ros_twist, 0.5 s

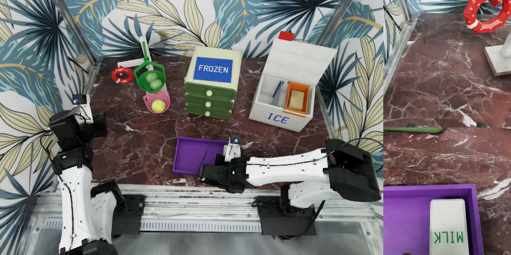R 162 -110 84, 71 -8 -70, -12 -99 -1, 56. L 266 363 210, 87 8 -48, 8 -100 -2, 45. Camera -127 11 844, 48 3 -88, 1 -100 -2

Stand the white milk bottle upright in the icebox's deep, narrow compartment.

right_twist: {linear: {x: 0.002, y: 0.011, z: -0.041}, angular: {x: 0.00, y: 0.00, z: -0.03}}
right_gripper: {position: 0.056}
left_twist: {linear: {x: 0.000, y: 0.000, z: 0.000}, angular: {x: 0.00, y: 0.00, z: 0.00}}
left_gripper: {position: 0.045}
